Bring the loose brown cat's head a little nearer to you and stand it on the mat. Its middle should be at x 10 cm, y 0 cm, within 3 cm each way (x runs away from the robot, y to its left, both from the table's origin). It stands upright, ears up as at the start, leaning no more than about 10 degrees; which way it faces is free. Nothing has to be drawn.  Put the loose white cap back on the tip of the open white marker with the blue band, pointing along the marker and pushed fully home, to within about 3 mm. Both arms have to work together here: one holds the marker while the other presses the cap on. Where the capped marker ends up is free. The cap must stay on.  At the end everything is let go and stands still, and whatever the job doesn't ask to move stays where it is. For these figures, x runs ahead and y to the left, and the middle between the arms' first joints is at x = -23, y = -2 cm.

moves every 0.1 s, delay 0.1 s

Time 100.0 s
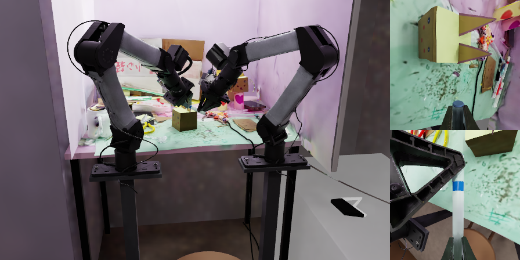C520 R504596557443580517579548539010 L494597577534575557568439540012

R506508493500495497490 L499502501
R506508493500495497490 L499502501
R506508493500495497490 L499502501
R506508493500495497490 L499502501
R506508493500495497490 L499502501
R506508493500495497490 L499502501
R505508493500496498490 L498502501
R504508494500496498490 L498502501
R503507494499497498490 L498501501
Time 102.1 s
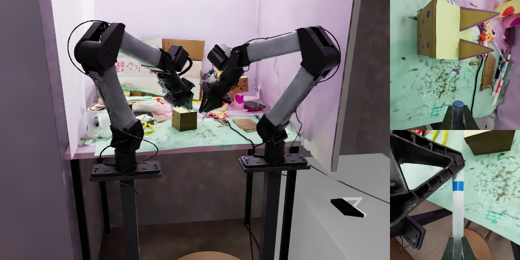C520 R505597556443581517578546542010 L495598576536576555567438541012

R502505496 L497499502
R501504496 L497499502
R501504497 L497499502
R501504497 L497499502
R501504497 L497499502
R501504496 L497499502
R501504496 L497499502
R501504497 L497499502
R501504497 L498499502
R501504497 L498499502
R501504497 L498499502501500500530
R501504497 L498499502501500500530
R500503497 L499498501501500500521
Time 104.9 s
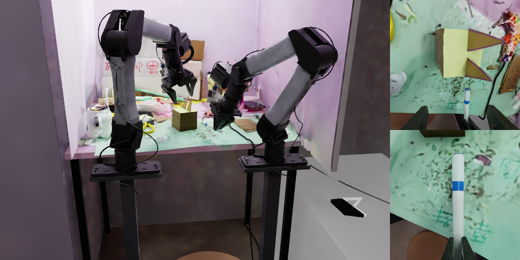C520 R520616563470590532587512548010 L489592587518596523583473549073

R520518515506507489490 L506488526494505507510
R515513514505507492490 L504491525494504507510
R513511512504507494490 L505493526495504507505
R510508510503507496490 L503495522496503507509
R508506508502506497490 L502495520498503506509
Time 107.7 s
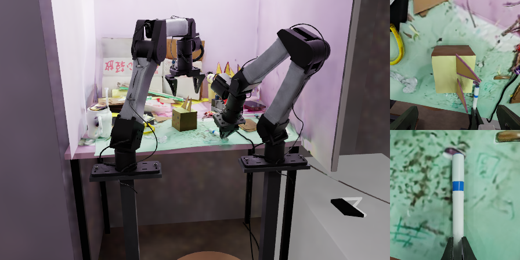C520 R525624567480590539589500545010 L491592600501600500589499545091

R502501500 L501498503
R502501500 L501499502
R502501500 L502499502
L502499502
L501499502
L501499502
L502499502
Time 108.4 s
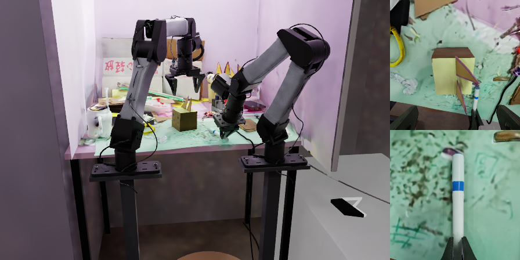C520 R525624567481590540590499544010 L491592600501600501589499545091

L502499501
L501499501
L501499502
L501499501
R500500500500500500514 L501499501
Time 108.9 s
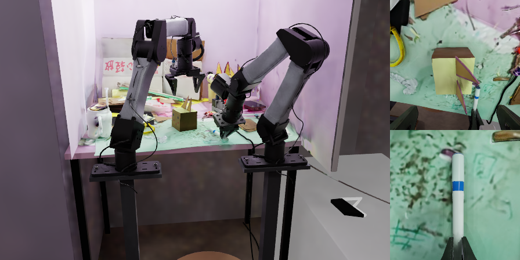C520 R525624567481590540590500543010 L491592600501600501589499545091

R500499500500500500508 L502499501
R499497500500500501521 L501499501
R497494501501499502514 L501499501
R496489500501498502520 L499514500499501501500
R494484500501498503513 L498528499498502501500
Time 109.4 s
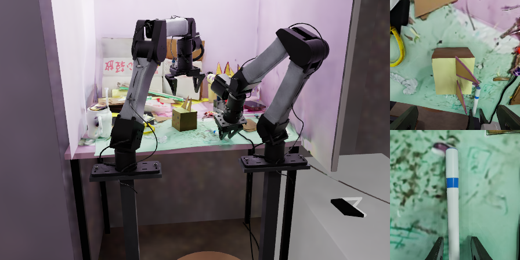C520 R527625567485591538591497541039 L491592600501600501589499545091

R492481502502498504506 L496536495496502502500
R490472504504498505500 L496536493496502502500
R489465504505497506500 L497533496
R488464505506498507500 L497527496
R488465505506498507500 L497519495
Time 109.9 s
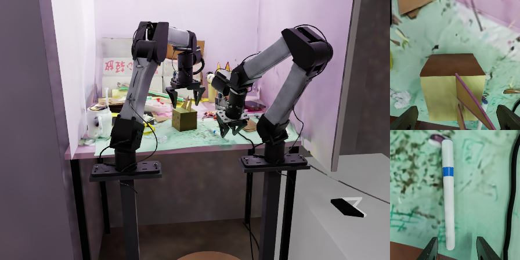C520 R529619565488593536591496541045 L491607600499600498590501544091

R489469503505498506500 L497513496
R489470503505497506500 L497509497
R489473503506497506500 L497508497
R489475503506497506500 L498507498
R489477502505497506500 L498506497
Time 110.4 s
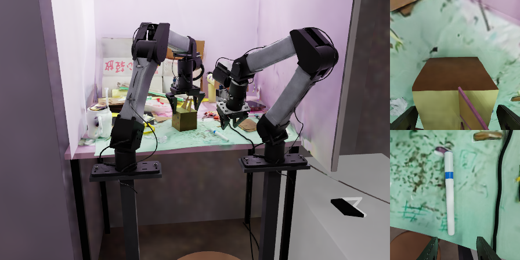C520 R530613564487593536591497541045 L490610599499600498590502544091

R490477503505498506500 L498506497
R490477503505497506500 L498506497
R490477502505497505500 L498506497
R489480503505497505500 L498505498
R489483504505497506500 L498504497
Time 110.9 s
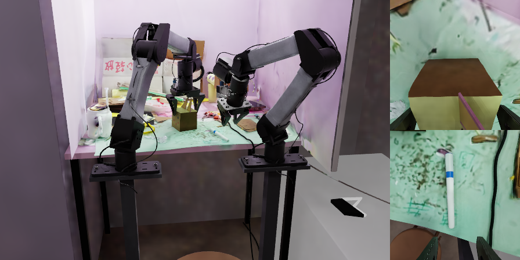C520 R530609563487593535591497541045 L490612599499600498590502544091

R490485504505498505500 L498504497
R490486504505498505500 L498504498
R490486504505497505500 L498503497
R490486504505497505500 L498503498
R491486504505497505500 L498503498
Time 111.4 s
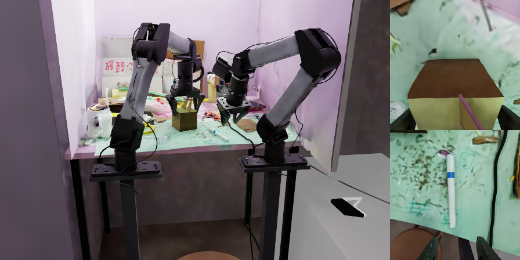C520 R530609563487592536591497541045 L490612599499600498590502544091

R491486504505497505500 L498503498
R490486504505497505500 L498503498
R490486504505497505500 L498503498
R491486504505497505500 L498502498
R491486504505497505500 L498502498
R490486504505497505500 L498502498
R491487504505497505500 L498502498
R491487504505497505500 L499501499
R491487504505497505500 L499501499
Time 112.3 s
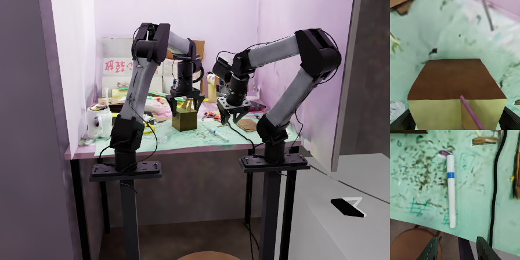C520 R529609563487592536591498541045 L490612599499600497590502543091

R491487504505497505500
R491487504505497505500
R491489504504497504500
R492492503503498503500
R495496501
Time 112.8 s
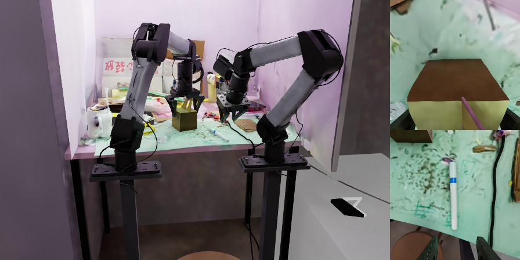C520 R528607564483591539591499541045 L490613599499600497590502543091

R496497501
R497497501
R497497501
R497497501
R497497501
R497497501
R497497501
R498498501
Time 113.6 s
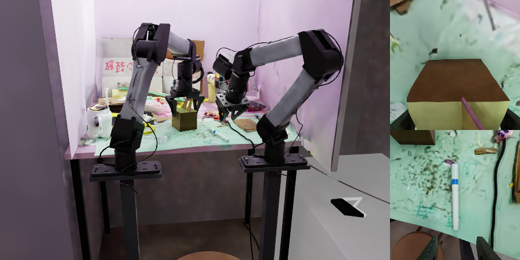C520 R527606564482590539591499542045 L490613599499600497590502543091

hold
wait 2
L499499499500500500495
L499499499500500500495
L499499499500500500493
L500500500500500500493
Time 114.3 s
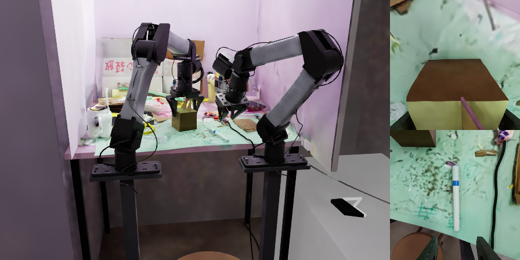C520 R527606564482590540591500542045 L490613599499600498590502543085

L500500500500499500493
L500500500500499500493
L499500499500500500493
L500500500500500500493
L500500500500500500493
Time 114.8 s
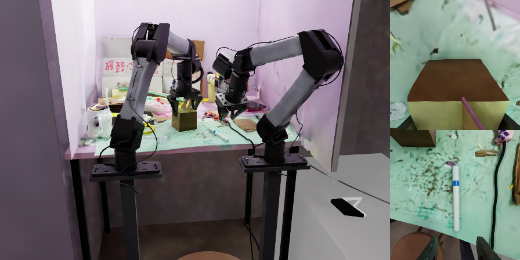C520 R527606564482590540591500542045 L490613599499600498590502544073

L501500500500500500493
L501500500500500500493
L502500500500500500493
L502500500500500500493
L502500500500500500493
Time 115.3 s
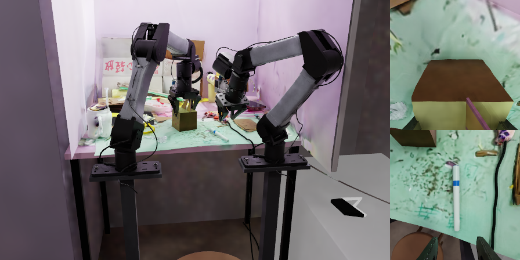C520 R527606564482590539591500542045 L489613599499600498590502544065

L502500500500500500495
L502500500500500500495
L502493500500500500506
L502486500
L504482497
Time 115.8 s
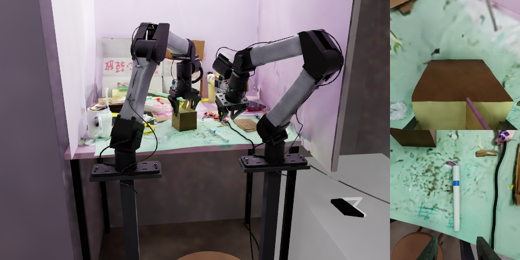C520 R527606564482590539591500542045 L489612598499600496590503544065

L506479495
L508483493504500498500
L509486491504500498500
L508490490503499499500
L507496495503499499500
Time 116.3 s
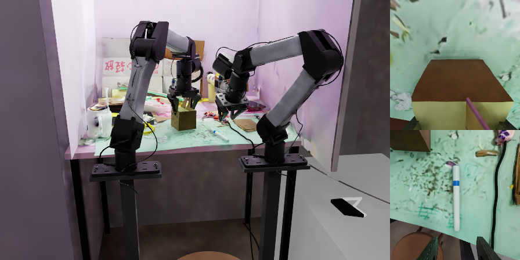C520 R527606564482590539591500542045 L489610594498600495590504543065

L505500498503499499500
L504500499
L505498499
L505500500
L505503500
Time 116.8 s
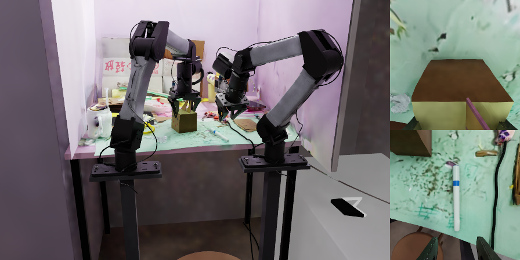C520 R527606564482590539591500542045 L489612593498600496590503544065

L505503500
L505503500
L505503500
L505502500
L505502500
L505502500
L505502500
L505502500
L504502500
L504502499
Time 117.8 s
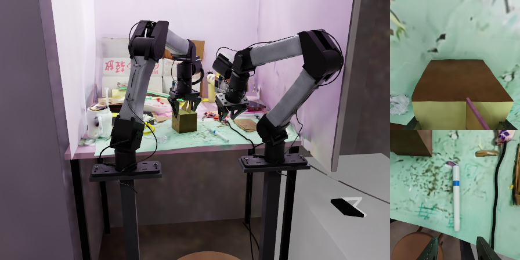C520 R527606564482590539591500542045 L490613594498600498590502544065

L503502499
L503502499
L503502499
L503502499
L503502499
L502502499
L502502499
L502502499
L502502499
L502502499
L501502499
L501502498
L501502498
L501502498
L501502499
L501502498499500500527
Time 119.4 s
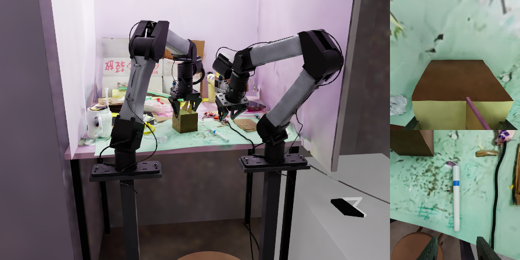C520 R527606564482590539591500542045 L490613594498600499590502544065

L501502498499500500527
L500502498498500500515
L498503497
L497503497
L497503497
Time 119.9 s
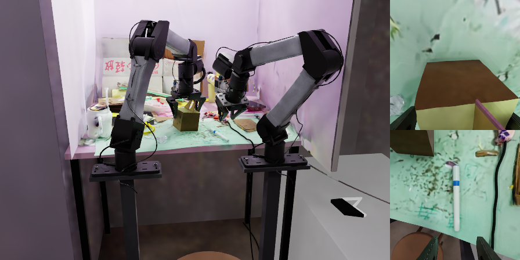C520 R527606564482590539591500542045 L491612594499600500590501544091

L497494497
L497485497
L499468499
L501452505
L504439510504500497500
L503436510504500497500
L503455509503500498500
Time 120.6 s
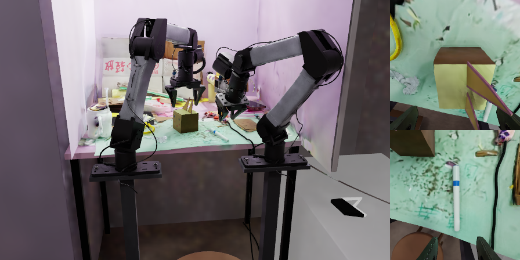C520 R527606564482590539591500542045 L490596592497600496590504544091

L503478509503500498500
L500496504
L499499502
L499497502
L499497501
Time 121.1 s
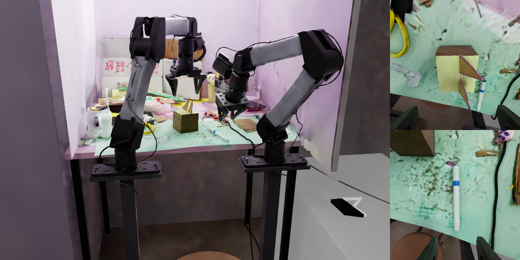C520 R527606564482590539591500542045 L491591594499600499590502544091

L499497502
L499497502
L499497502
L499497502
L499497502
L499497502
L499496502
L499496502
L499497502
L499497501
L499497501
L499498501
L499498502
L499498501
L499498501
L499498501
L499498501
L499498501
L499498501
hold
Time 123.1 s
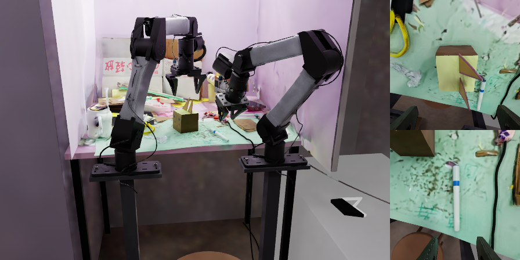C520 R527606564482590539591500542045 L491590594499600499590502544091

hold
hold
hold
hold
hold
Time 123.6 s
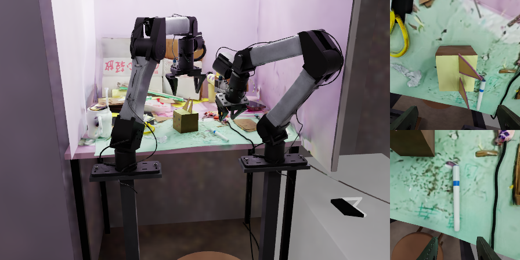C520 R527606564482590539591500542045 L491590594499600499590502544091

done
